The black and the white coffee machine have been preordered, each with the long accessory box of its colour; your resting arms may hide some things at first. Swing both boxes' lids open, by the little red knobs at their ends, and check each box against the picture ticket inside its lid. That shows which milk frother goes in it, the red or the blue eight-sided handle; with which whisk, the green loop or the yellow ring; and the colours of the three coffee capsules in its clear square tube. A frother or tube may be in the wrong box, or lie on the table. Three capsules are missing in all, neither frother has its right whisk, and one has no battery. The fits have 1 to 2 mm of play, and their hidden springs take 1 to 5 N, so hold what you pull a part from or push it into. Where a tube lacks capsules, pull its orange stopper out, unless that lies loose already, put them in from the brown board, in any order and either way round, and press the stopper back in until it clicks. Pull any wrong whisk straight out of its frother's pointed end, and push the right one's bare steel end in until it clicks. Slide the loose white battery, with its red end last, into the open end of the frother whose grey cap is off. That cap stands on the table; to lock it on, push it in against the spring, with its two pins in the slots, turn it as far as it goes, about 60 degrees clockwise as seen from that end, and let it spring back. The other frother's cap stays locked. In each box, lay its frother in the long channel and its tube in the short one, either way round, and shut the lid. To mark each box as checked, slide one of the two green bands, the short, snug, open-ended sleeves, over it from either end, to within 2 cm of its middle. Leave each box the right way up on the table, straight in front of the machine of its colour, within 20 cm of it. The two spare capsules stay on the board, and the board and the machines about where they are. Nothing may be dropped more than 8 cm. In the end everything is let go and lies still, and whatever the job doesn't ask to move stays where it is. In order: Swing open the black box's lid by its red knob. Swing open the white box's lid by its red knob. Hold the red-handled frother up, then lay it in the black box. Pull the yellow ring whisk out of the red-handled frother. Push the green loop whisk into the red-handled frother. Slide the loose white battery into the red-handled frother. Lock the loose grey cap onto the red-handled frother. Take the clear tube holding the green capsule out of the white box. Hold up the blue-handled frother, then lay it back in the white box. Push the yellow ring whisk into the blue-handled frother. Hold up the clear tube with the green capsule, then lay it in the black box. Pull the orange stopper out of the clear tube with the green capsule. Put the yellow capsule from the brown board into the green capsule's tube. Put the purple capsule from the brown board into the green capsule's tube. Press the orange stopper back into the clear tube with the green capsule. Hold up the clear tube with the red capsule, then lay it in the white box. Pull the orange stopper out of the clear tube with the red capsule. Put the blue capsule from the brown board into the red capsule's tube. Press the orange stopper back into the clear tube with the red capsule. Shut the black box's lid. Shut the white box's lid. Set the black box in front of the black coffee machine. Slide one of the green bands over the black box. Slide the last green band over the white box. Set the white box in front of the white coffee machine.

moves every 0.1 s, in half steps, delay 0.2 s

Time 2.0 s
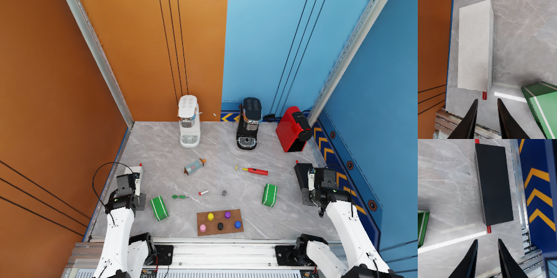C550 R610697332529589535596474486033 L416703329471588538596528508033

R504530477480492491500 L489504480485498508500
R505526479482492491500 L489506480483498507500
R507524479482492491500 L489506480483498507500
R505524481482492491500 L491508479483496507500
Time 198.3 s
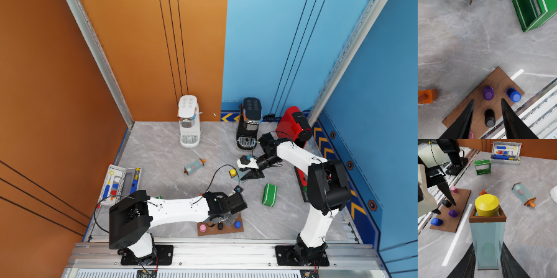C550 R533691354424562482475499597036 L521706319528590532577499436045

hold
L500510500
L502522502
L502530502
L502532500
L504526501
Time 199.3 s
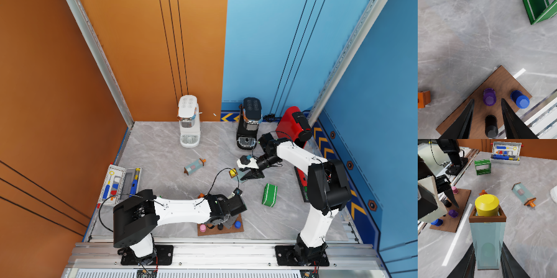C550 R533691354424562482475499597036 L521711319527591532577500436045

L502520502
L504514501
L504506501
hold
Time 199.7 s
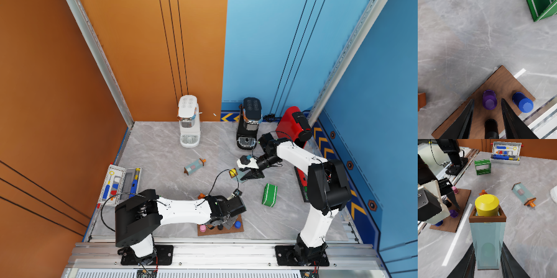C550 R533691354424562482475499597036 L521714319527591532577500436045

hold
hold
hold
L500502500500502500460
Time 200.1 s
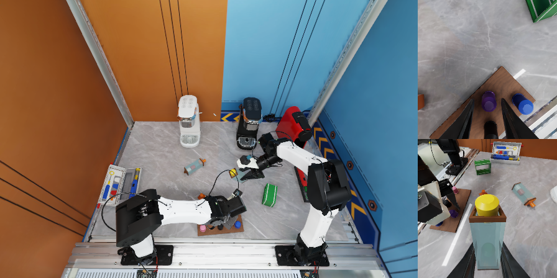C550 R533691354424562482475499597036 L521714319528590532577499436045

L500502500500502500460
L500502500500502500476
L500502500500500500477
L500500500500500500477
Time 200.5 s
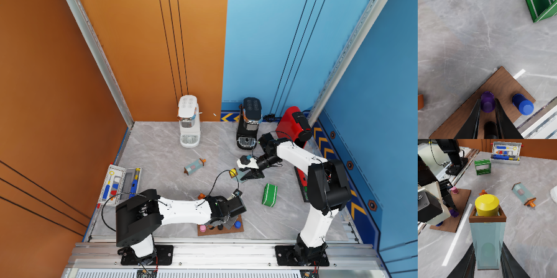C550 R533691354424562482475499597036 L521714319528590533577499436024

L500500500500500500477
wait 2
L498470500
L498442500
L485402508497500492490
L478366516495500485490
L462346526490498475490
L452346530485500472490
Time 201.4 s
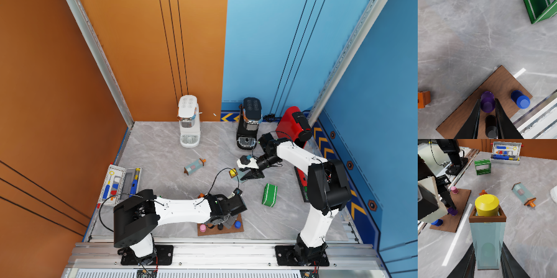C550 R533691354424562482475499597036 L519706320529590532577498437024

L453360538481502473490
L460368541479506471490
L483378555477508467490
L498382565476510465490
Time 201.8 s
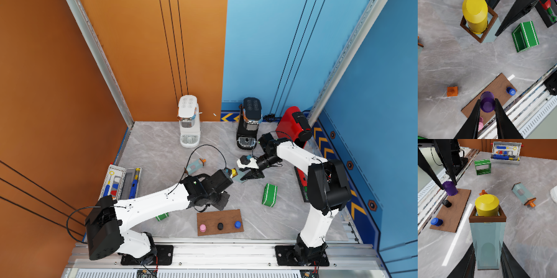C550 R533691354424562482475499597036 L512681333542586530580480443024

L518392572478512463490
L532406576476514461490
L538450545481514471490
L538480512487514480490
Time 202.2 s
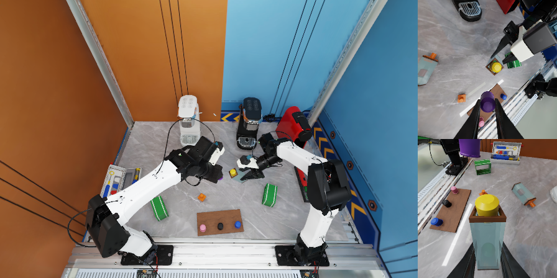C550 R533691354424562482475499597036 L512666350555580524577462448024

L537496488492514487490
L539494490496512488490
L534494497498508488490
L532492499500506488490
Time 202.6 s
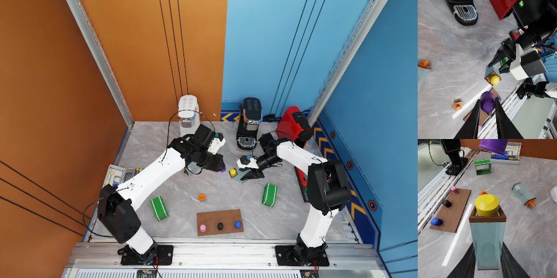C550 R533691354424562482475499597036 L515668351558579518574457448024

L530492499502506489490
L528494498500506490490
L528500496499504492490
L524500496499504492490
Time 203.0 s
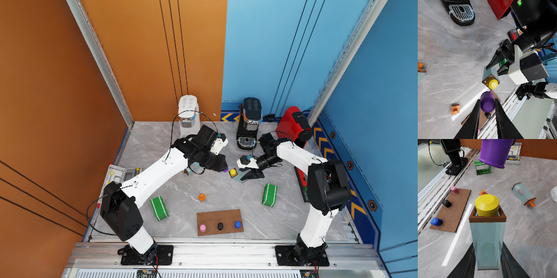C550 R533691354424562482475499597036 L518669352560578519573457447024

L519496495499504492490
L515492495499504492490
L513488494499504492490
L513490494499504492490
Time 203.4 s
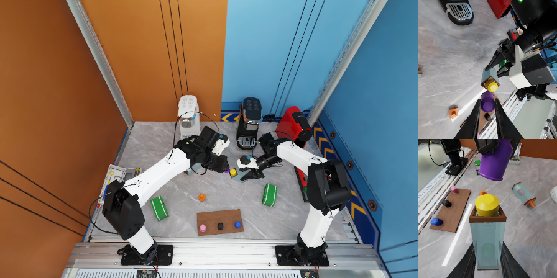C550 R533691354424562482475499597036 L519670352560578518573456447024

L513490494499504492490
L513490494499504492490
L511490494499502494490
L507492495
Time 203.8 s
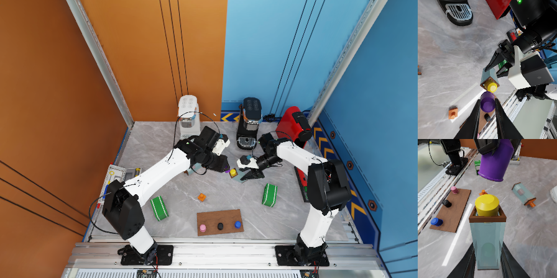C550 R533691354424562482475499597036 L520670352562577518572455447024

L505494495
L502494498
L500496498
hold
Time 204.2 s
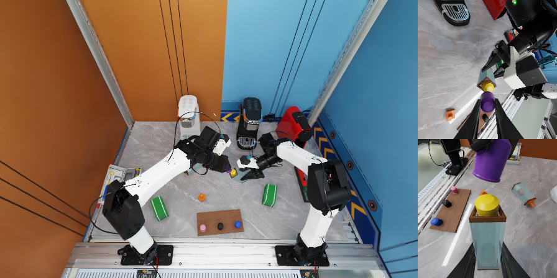C550 R533691354424562482475499597036 L521669351563576517571454447024

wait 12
L505502503
L509510507
L513514508
L516520510
L514526510
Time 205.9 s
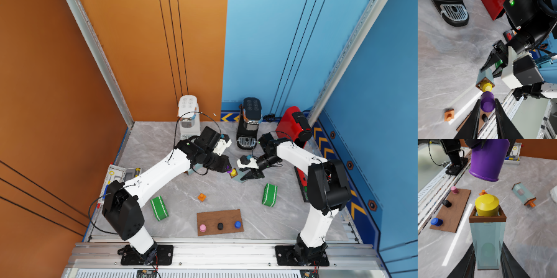C550 R533691354424562482475499597036 L522669351564575517570453446024

L510532511
L508536509
L506538509
L508536509
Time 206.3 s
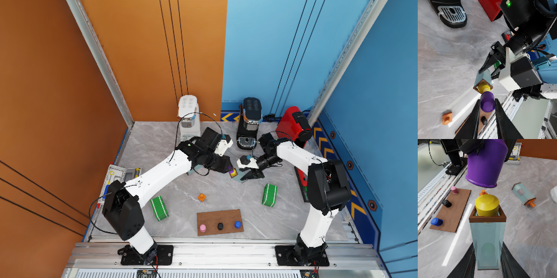C550 R533691354424562482475499597036 L523670351564575517569453445024

L508534509
L506530509
L504526510
L504524510
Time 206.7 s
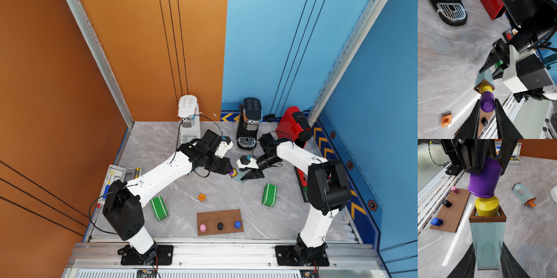C550 R533691354424563482476499597036 L523672351564575518569453445024

L503524508
L503524508
L503524508
L503522506
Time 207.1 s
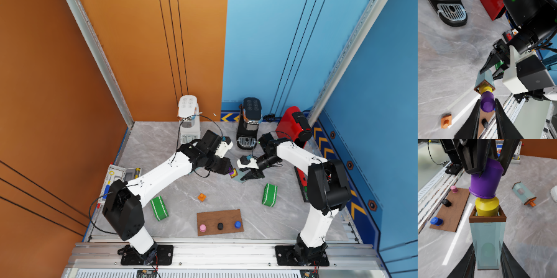C550 R534692354425563482476499597036 L523672352564574518570453445024

R498496498 L502520502
R496494499 L500516500
R494492499 L500512498
R492490499499498506490 L497510496
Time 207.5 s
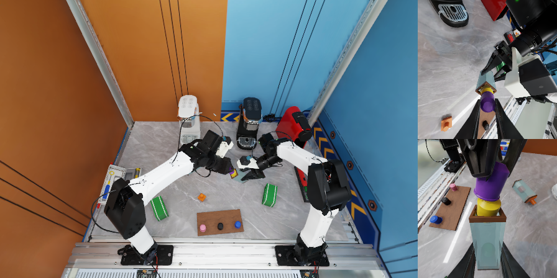C550 R534692354426565482476499597036 L524674353564575519570454446024

R492490499499498506490 L497508496
R492490499499498506490 L497508496
R492488499499498506490 L497506496
R492486499501498506490 L497504496
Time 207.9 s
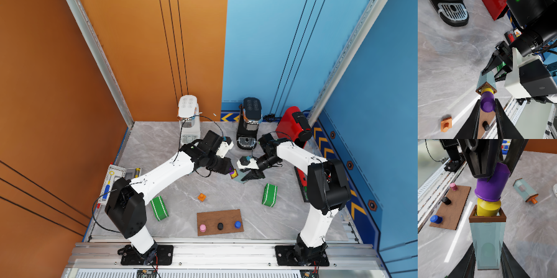C550 R535693354426565481476500597036 L524674353563575518570454446024

R492486501501498506490 L497504496
R492486501501498506490 L497504496
R492486503501500506490 L497502496
R490486504503500506490 L497502496
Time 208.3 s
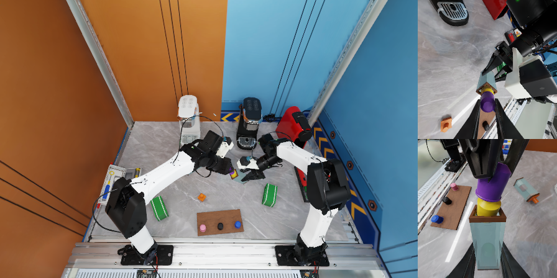C550 R535693353426565481475501597036 L524674353564575518570454446024

R490486504503500506490 L497502496
R492488503503500506490 L497504496
R492488503503500506490 L495504497502498500490
R492488503503500506490 L495506495503496495490
R492488503503500506490 L495506495507494493490
R492488503503500506490 L493506493509494492490
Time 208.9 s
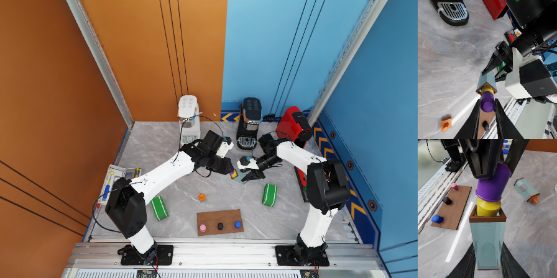C550 R535693354426565481475501597036 L524674353564574519570453446024

R492488503503500506490 L493506493511494492490
R494490503501500506490 L493508493511492494490
R496490501 L495508493509492494490
R496490501 L494510491509492494490
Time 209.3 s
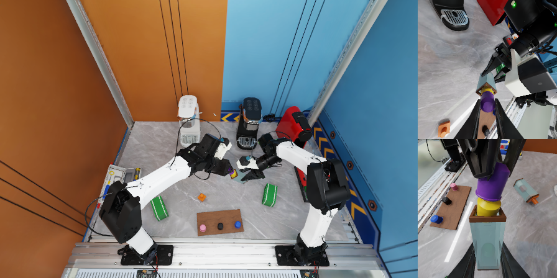C550 R534693354426565481475500597036 L523674353568570525569452445024

R496492499 L494512491509492494490
R498492498 L494512489509492494490
R498492498 L494512489507494495490
R498492498 L492514489507494495490
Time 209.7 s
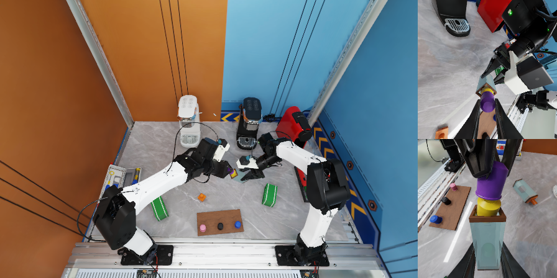C550 R534693354426565481475499597036 L523674352570564532569452445024

R497494496 L492514489507492495490
R497494496 L492514487507492495490
R497494496 L492514487506494497490
R497494496 L492514489
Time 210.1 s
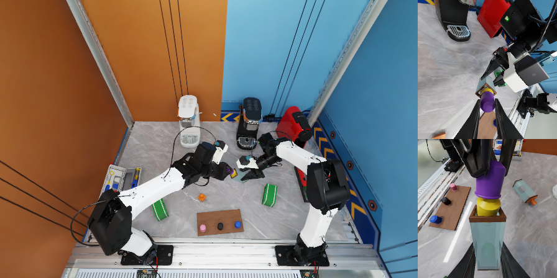C550 R534693354426565481475499597036 L523674352572559537568452445024

R497494496 L494516489
R497494496 L494516489
R497496496 L492516489497500505490
R497496496 L492516489497500505490
